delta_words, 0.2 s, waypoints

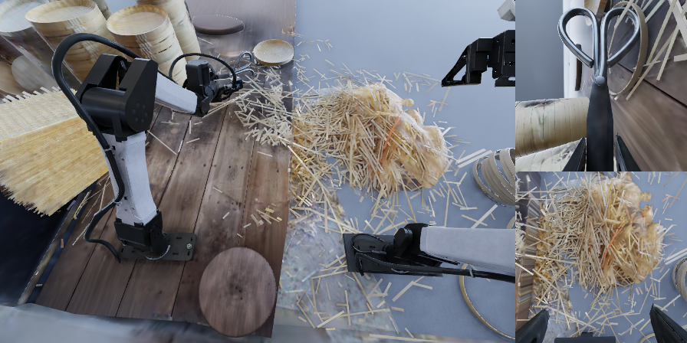R 395 252 323, 4 86 50, 100 -1 -7, 92. L -172 487 662, 9 36 93, 11 92 -37, 25. Camera 573, -3 88 48, 100 3 0

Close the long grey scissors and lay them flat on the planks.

R right 0 L right 16 down 20 near 49 tipnear 2 cw 1 tipleft 2 close 25
